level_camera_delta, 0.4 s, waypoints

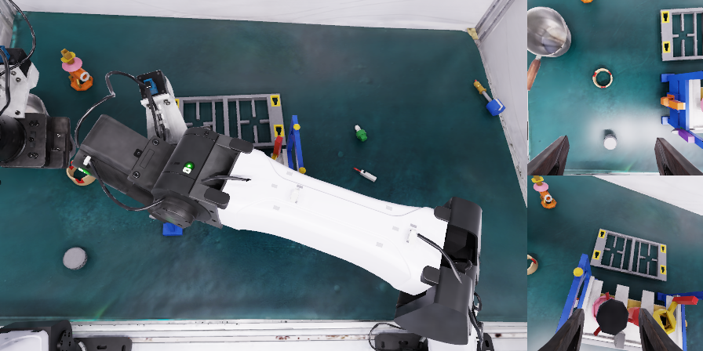R -96 502 297, -10 67 74, 97 -11 24, 52. L -296 499 284, 0 91 40, 100 0 1, 75. Camera 724, 4 90 44, 100 -5 0

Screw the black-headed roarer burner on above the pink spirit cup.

R509496505479461479501 L500500500500500500501
